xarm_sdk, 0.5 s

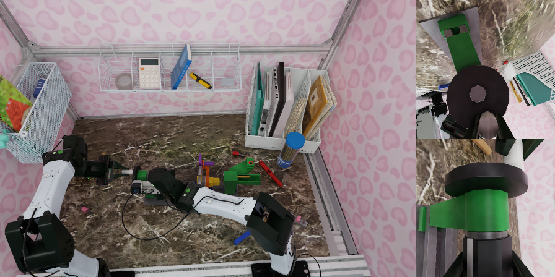R 322 124 158, 66 49 -57, 69 -8 72, 45. L 331 228 189, 21 -73 -65, 92 -7 38, 17. Camera -88 -45 979, 57 -3 -82, -5 -100 0
right.set_servo_cartesian([321.8, 123.7, 157.7, 128.2, -23.1, 109.7])
right.set_gripper_position(410)
left.set_servo_cartesian([331.1, 228.2, 189.2, 149.6, 41.0, 64.6])
left.set_gripper_position(159)

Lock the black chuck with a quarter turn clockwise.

right.set_servo_cartesian([321.9, 126.8, 160.6, 127.6, -24.1, 110.4])
right.set_gripper_position(20)
left.set_servo_cartesian([307.1, 229.7, 175.3, 153.1, 41.3, 66.4])
left.set_gripper_position(102)
